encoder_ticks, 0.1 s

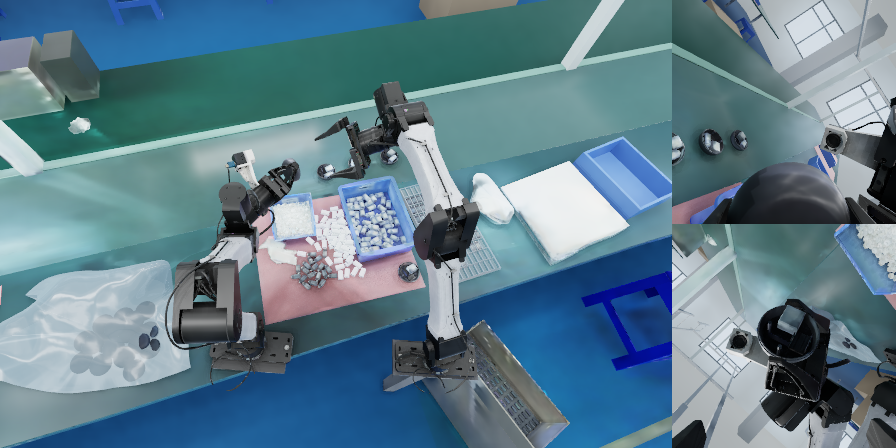R joints 20 128 137 -77 -63 64, 394 72 276, -14 90 -42, -58 -42 -70, 91. L joints 7 79 29 50 40 -59, 388 166 222, 84 -55 0, -28 -43 86, 60. Camera -151 32 940, 48 1 -88, 7 -100 2
2272,3503,3605,1176,1335,2778,91,2125,2948,2378,2618,2502,1374,60

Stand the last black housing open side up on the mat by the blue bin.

2280,3484,3582,1156,1289,2799,91,2122,2899,2341,2743,2547,1312,48
